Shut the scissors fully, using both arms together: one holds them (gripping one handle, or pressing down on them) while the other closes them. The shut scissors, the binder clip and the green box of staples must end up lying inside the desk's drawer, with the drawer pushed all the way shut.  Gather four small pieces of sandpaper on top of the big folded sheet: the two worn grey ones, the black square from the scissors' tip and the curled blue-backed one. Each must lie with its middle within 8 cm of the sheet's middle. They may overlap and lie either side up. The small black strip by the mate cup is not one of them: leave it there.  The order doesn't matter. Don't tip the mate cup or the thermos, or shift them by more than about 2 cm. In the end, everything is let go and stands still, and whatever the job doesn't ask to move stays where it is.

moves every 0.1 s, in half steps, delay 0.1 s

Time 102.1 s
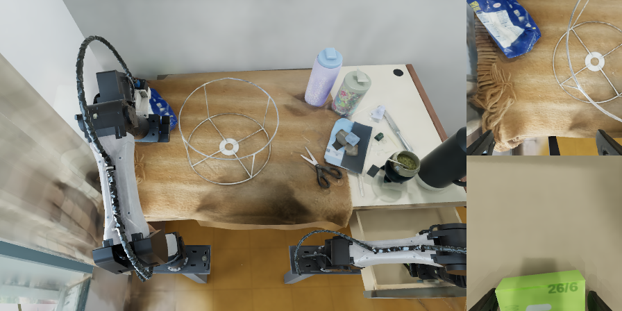C561 R651755283501594533600497505080 L441652354503587548600499496093

R489496502502502507500
R494496504
R499496504
R501496503
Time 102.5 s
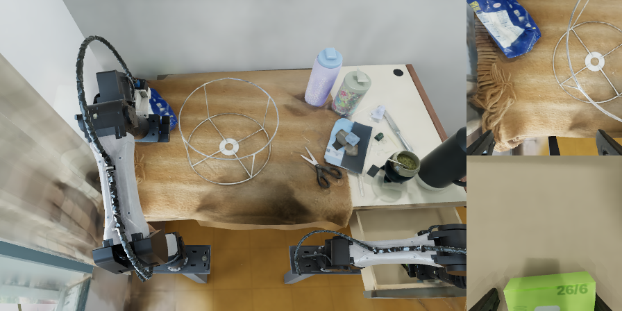C561 R649755283498594533600500505080 L441652354503587548600499496093

R501496503
R503496503
R503498503
R504498501
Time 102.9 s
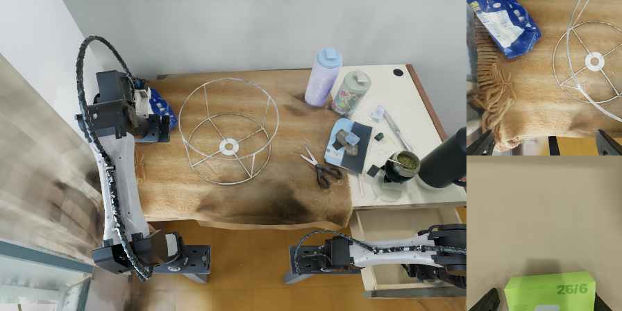C561 R649755283497594533600501505080 L441652354503587548600499496093

hold
R504498501
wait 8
R503466499
R503432499
R503386499
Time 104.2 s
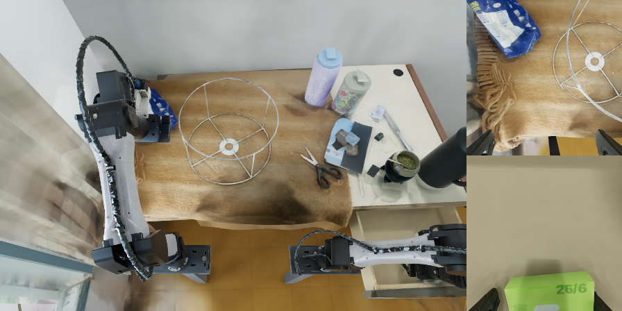C561 R649754283497594534600502504080 L441652354503587548600499496093

R502354501
R487344513502498501474
R467350527502498507474
R444366551502500511486
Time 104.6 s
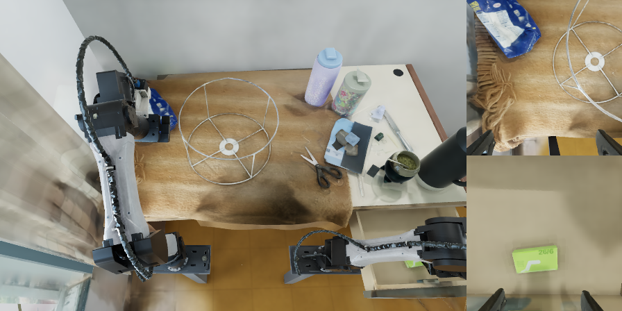C561 R653732283503594533600495504062 L441652354503587548600499496093

R433376572502500513500
R428384587502500513500
R426390591502502511500
R427400595501504509500
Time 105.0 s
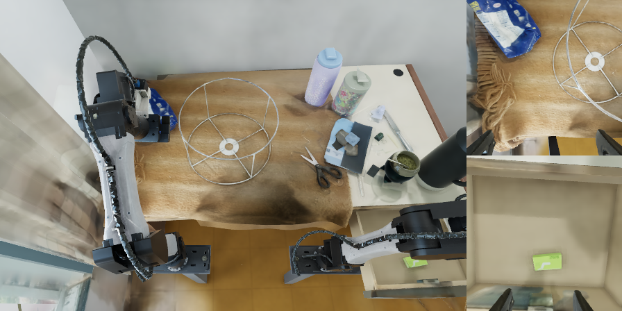C561 R646712294501594534600497506055 L441652354503587548600499496093

R426408599501506509500
R427414602499506508500
R431418603500508506500
R440430589500510506500
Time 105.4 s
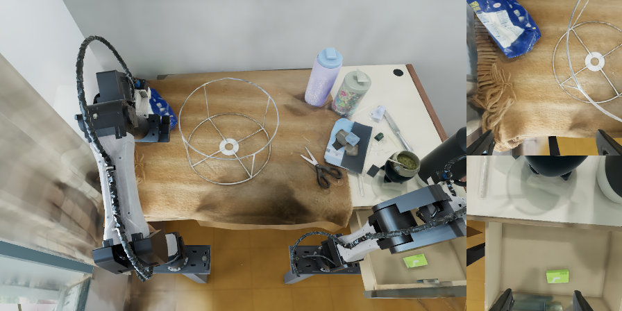C561 R635698312499594534600498509055 L441652354503587548600499496093

R449442575498512506500
R459452564497512503500
R472466543497510503500
R476468545496508499500
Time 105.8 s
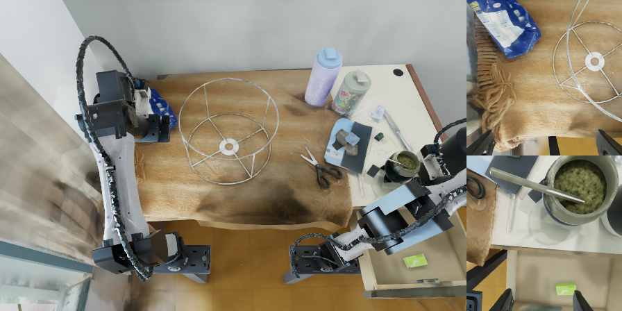C561 R628689325497594535600500508055 L441652354503587548600499496093

R478466552497508497500
R473462567497506497500
R482468551498506495500
R489476551497508497500
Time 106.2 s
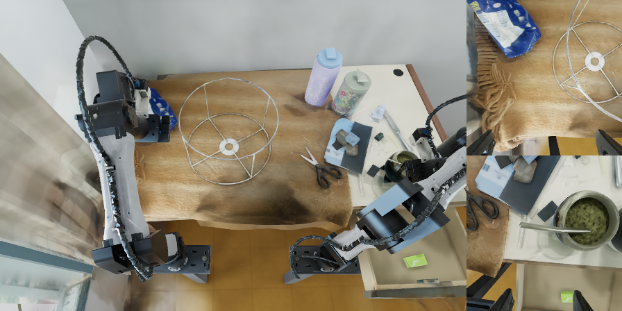C561 R622683336496593536600501508055 L441652354503587548600499496093

R489484557495508496500
R487484576495506496500
R492492559495506496500
R501500559495508496500
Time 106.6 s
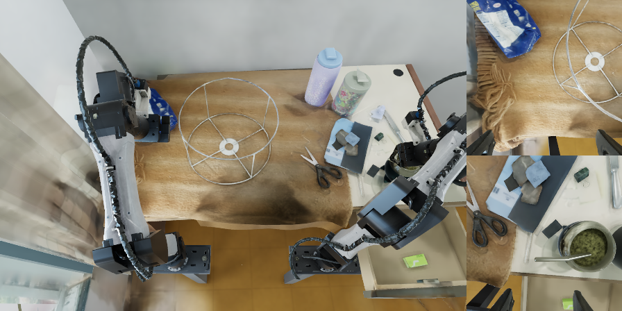C561 R618679347496593536600501508055 L441652354503587548600499496093

R505504565497508497500
R505504584498506495500
R506504568498506493500
R515512567500506494500
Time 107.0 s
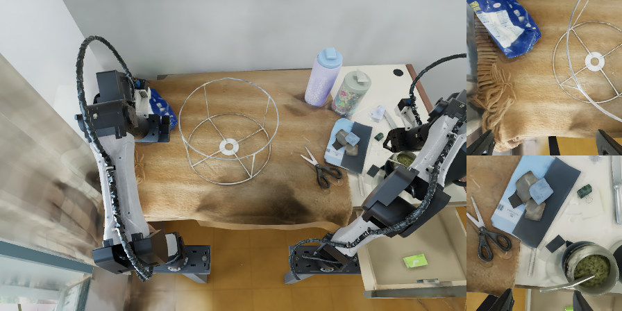C561 R615679357495594534600503507055 L441652354503587548600499496093

R524520572501508492500
R531526589501506490500
R527524575501504490500
R533528569507492492500
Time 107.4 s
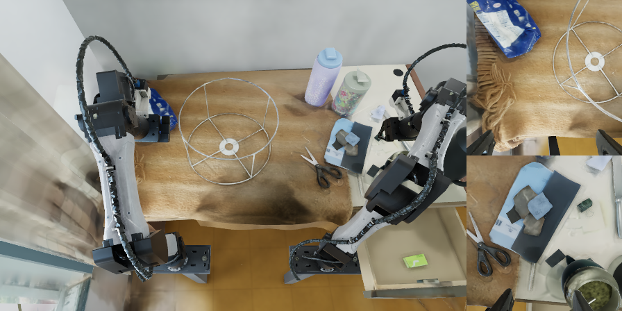C561 R616683367494594533600504506055 L441652354503587548600499496093

R542534567511478493500
R544536570513472494500
R546548569515466494500
R549554561516464495500
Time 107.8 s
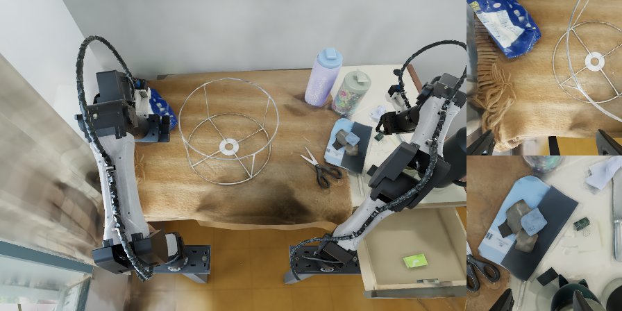C561 R619688376491594534599504514055 L441652354503587548600499496093

R556554559518462496500
R558558558520458496500
R556562557520454498500
R547556548520458498500
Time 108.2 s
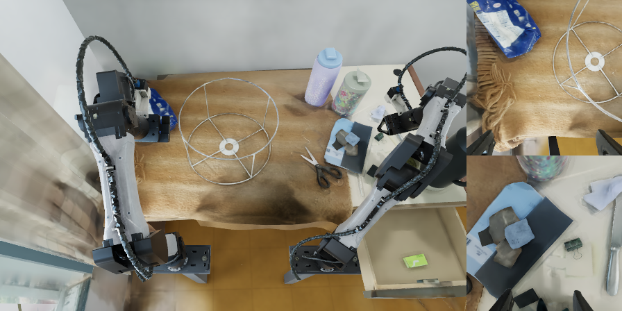C561 R625696383485592537596505527055 L441652354503587548600499496093

R541558542518462498500
R531556532513466498500
R528552531511470499500
R522544522508476501500
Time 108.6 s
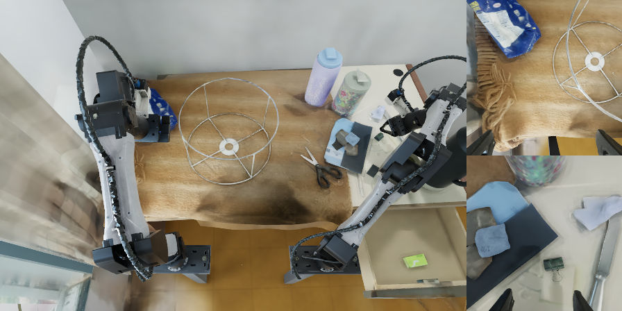C561 R634706391478588541589502545055 L441652354503587548600499496093

R511544510504484501500
R506540502502490501500
R504538501502494501500
R506542502
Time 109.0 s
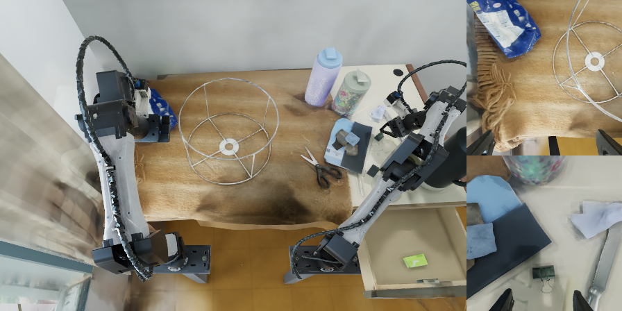C561 R635711393475587542586501551055 L441652354503587548600499496093

R508542503
R509540503
R509544503
R508548501
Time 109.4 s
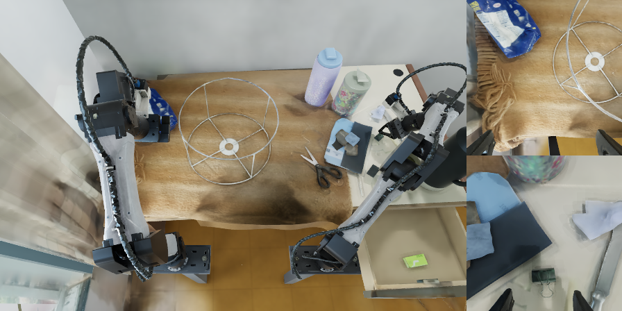C561 R635713393474587542586501551055 L441652354503587548600499496093

R508544503
R508536501
R508530503
R506528500
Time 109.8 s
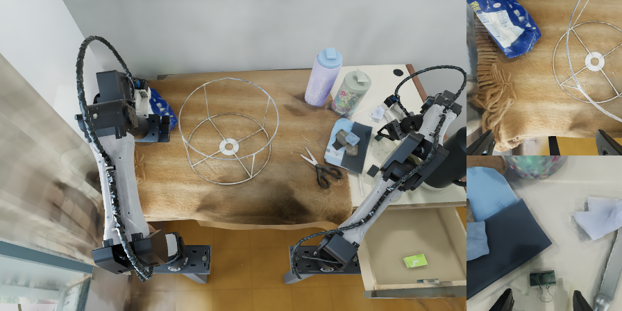C561 R635715393474587542586501551055 L441652354503587548600499496093

R506526500
R506526500
R504524499
R503518499
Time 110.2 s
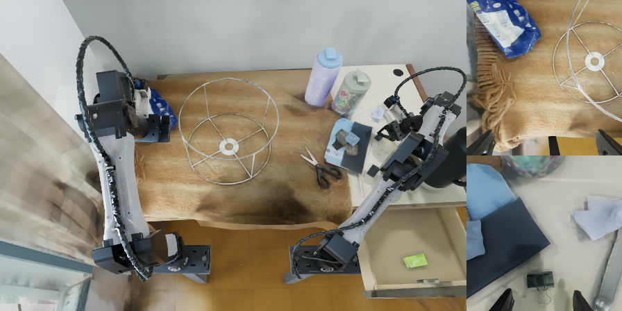C561 R636717393474587542586501552055 L441652354503587548600499496093

R500508500
hold
hold
hold
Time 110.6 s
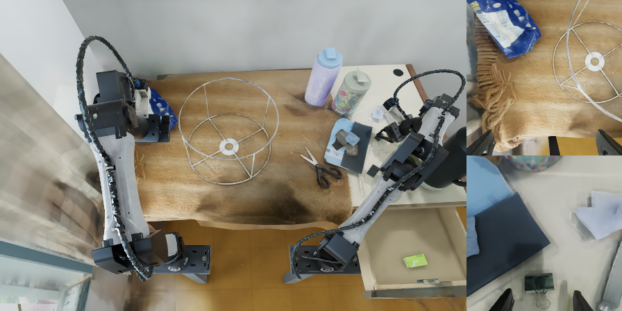C561 R636719393474587542585501552055 L441652354503587548600499496093

hold
R494498498500502500500
R488500498500506500500
R490506499
R498494506504506495500
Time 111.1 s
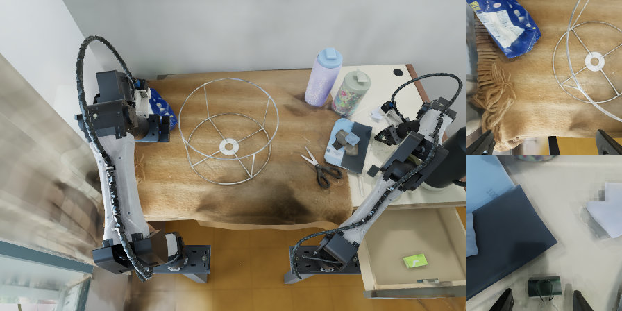C561 R635724391471587539585505552055 L441652354503587548600499496093

R510478514508504490500
R508478513507504492500
R507482511504504493500
R504488506502504494500
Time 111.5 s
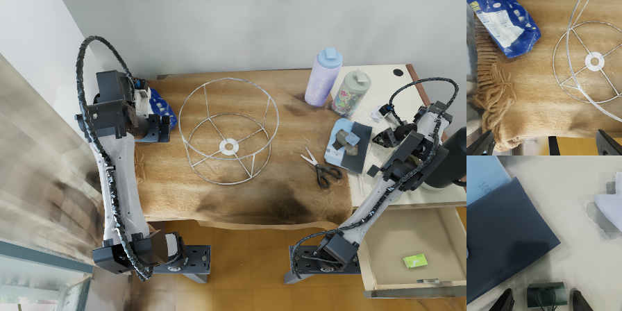C561 R635726392472587541586504551055 L441652354503587548600499496093

R503494503502504494500
R501494503
R500496500
R501496498
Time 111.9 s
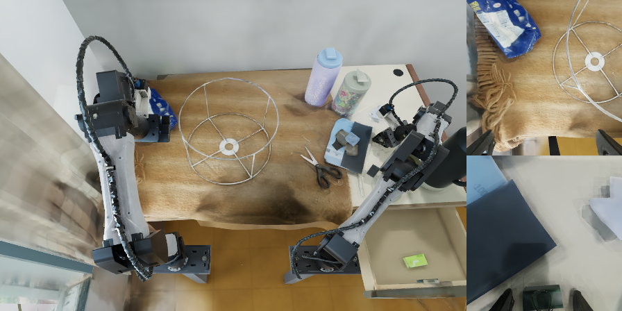C561 R635726393473586543586501551055 L441652354503587548600499496093

R501498496495504496495
R500498494494504498495
R498498493494504498494
R498498493494504498494
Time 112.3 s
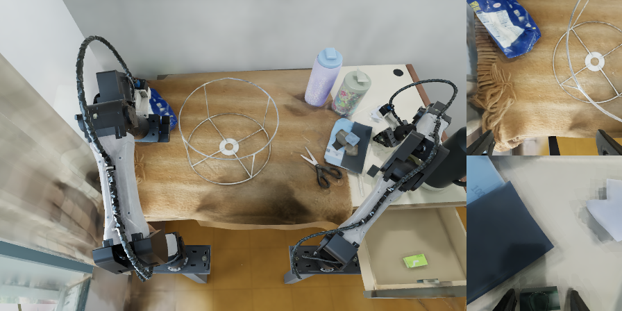C561 R636726393474586544586500551049 L441652354503587548600499496093

R498498493494504498494
R499498491492504497494
R499498491492502497494
R499498491492502497494
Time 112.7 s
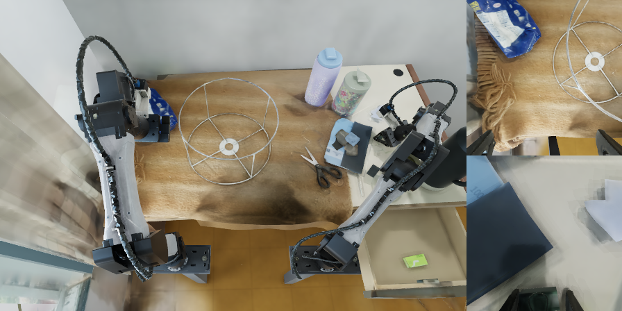C561 R636726394474586545586500551041 L441652354503587548600499496093

R498498493494502498494
R496498492496500499494
R498498495496500499494
R497498497497500501494
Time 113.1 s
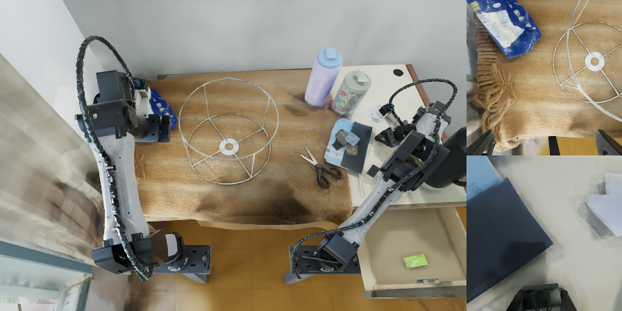C561 R636726393475587543587500550032 L441652354503587548600499496093

R496498499499498502494
R496498501499498502494
R497498501499498502494
R497498501500498500495
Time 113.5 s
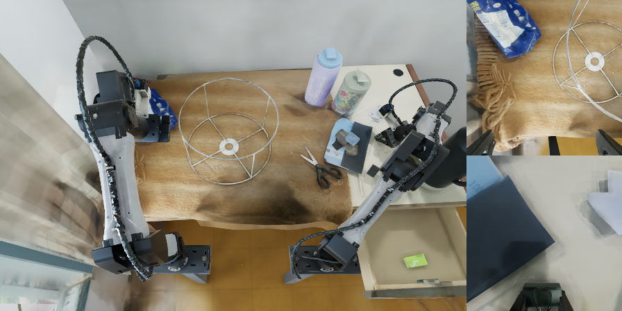C561 R636726392475587542587501550028 L441652354503587548600499496093

R501498504502498501507
R502498507
R504498508
R505500510
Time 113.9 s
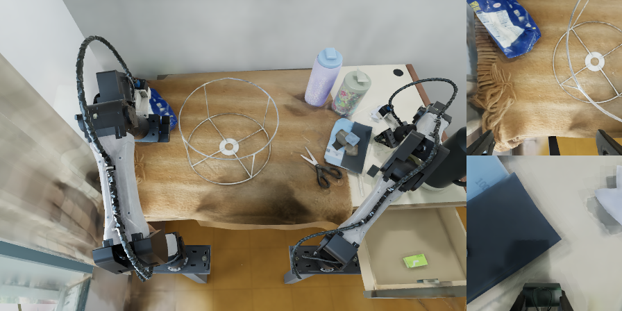C561 R635726391474588540587503549028 L441652354503587548600499496093

R505500510
R503502510
R503502510
R503502510
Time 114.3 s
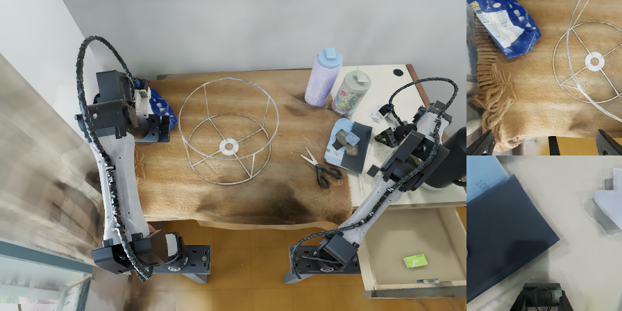C561 R635726391474588541587502550028 L441652354503587548600499496093

R502502507
R501500504
hold
hold
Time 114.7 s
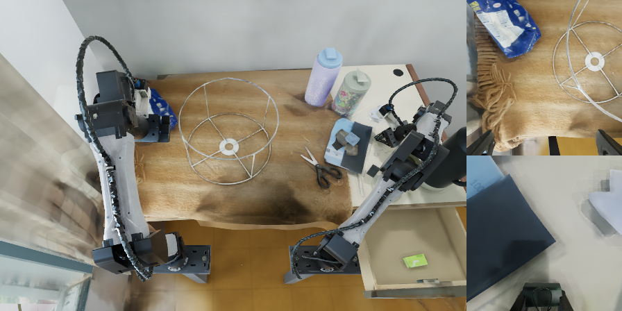C561 R636726392475587542587501550028 L441652354503587548600499496093

hold
hold
hold
R498476499
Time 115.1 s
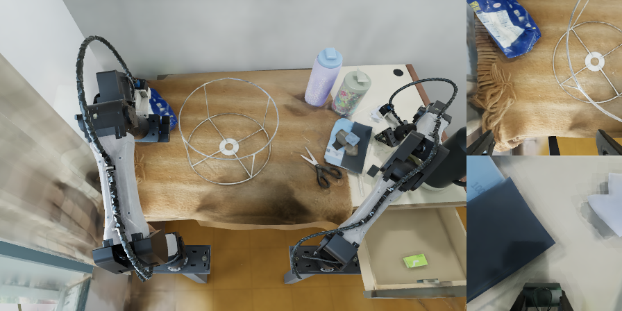C561 R636726392475587542587501550028 L441652354503587548600499496093

R501450498
R494422494
R486406487
R468400470494512504500
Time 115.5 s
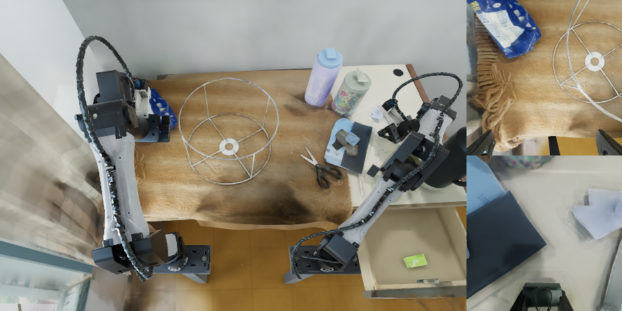C561 R637720394476587544586499550028 L441652354503587548600499496093

R459384460495524502500
R450366453496538501500
R451358451496548499500
R455364446497556497500
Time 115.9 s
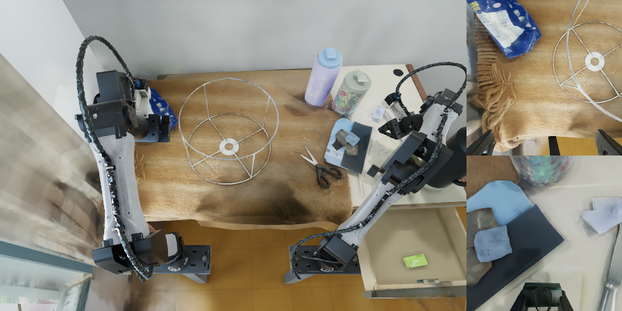C561 R630706389477587544590503542028 L441652354503587548600499496093

R458376439494560498500
R465394422492564497500
R472406410492566497500
R481428401492566499500
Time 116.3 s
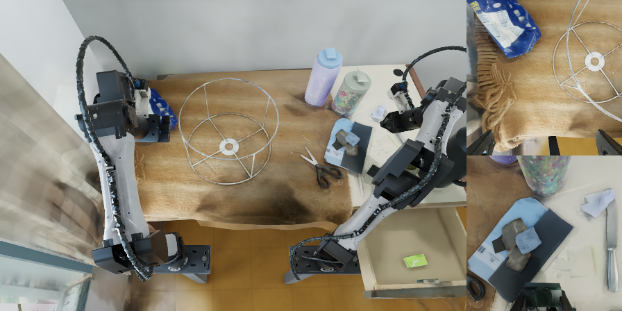C561 R622689382486587547597504523028 L441652354503587548600499496093

R490444401494564498500
R500466426494550498500
R507478424494548498500
R514482416495550496500
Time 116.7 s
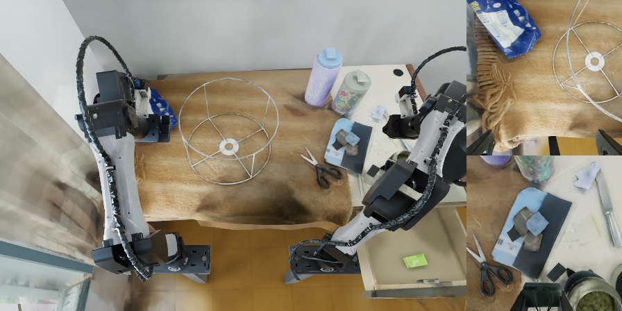C561 R616679369497588547600506495028 L441652354503587548600499496093

R513488418495546496500
R515480412496546492500
R517482408498546493500
R517490408496544494500
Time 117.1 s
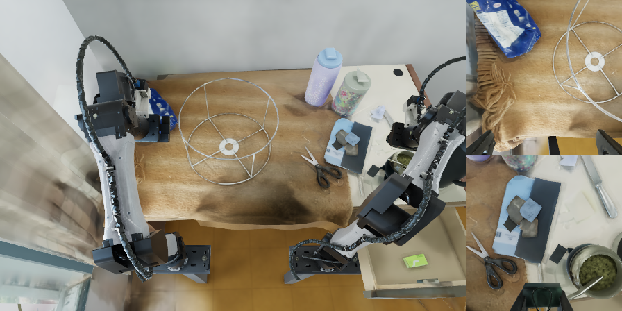C561 R616679358504590544597507477028 L441652354503587548600499496093

R518496405496546492500
R516502404496546494500
R514508405496544494500
R517512407496546492500
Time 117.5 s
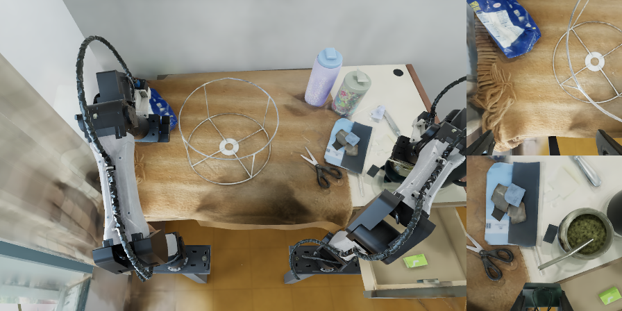C561 R617679345512591541591507459028 L441652354503587548600499496093

R518518405496546492500
R520520412496544492500
R524526413496544492500
R525532415497544490500
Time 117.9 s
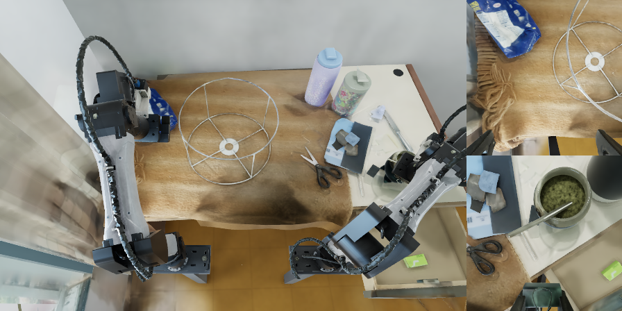C561 R617683333517592536583507444028 L441652354503587548600499496093

R524532419496542492500
R525536422497542490500
R528538425497542490500
R525544426495542490500
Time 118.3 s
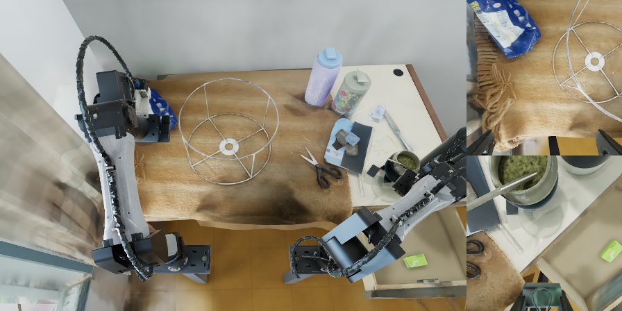C561 R619689322522592531571507430028 L441652354503587548600499496093

R527546427495542490500
R529550428496542488500
R530554426496542488500
R531556428494542487500
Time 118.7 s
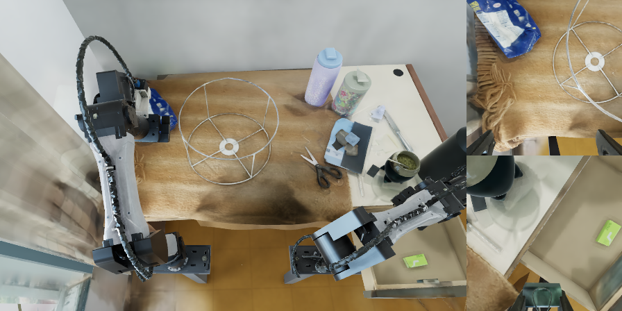C561 R620700311525594525555507417028 L441652354503587548600499496093

R534556431494540487500
R535558434494542487500
R536560432492544487500
R534566433491546489500
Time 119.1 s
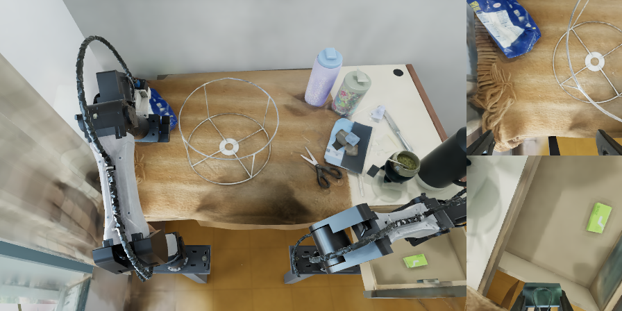C561 R622709303528594519541506409028 L441652354503587548600499496093

R532558437491542489500
R532558437491546489500
R534560438491548489500
R529548447491542489500
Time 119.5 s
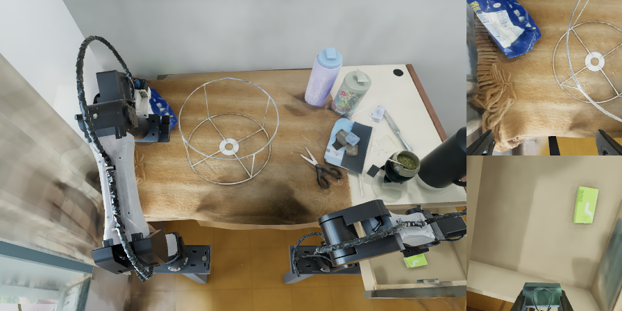C561 R624722294530595511522504403028 L441652354503587548600499496093

R529552447491532489500
R531556447493524485500
R528568444492518487500
R522574455492512487500
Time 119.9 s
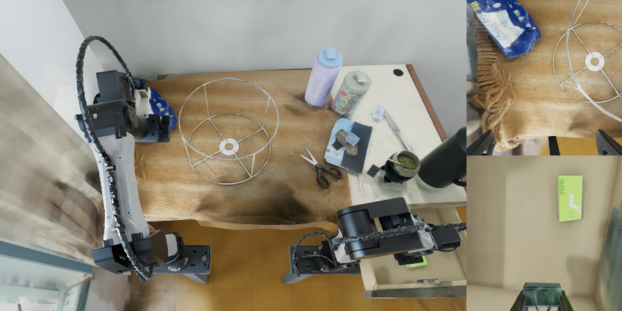C561 R626733288530595506508503400028 L441652354503587548600499496093

R526564467493506483500
R530554474494504481500
R531542477492504480500
R530522481494504481500
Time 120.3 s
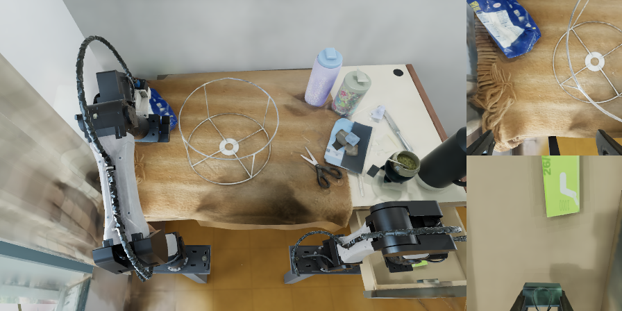C561 R625746285528596504506503400028 L441652354503587548600499496093

R525516483493504483500
R520514484494504485500
R512518483493504489500
R506516483494504492500
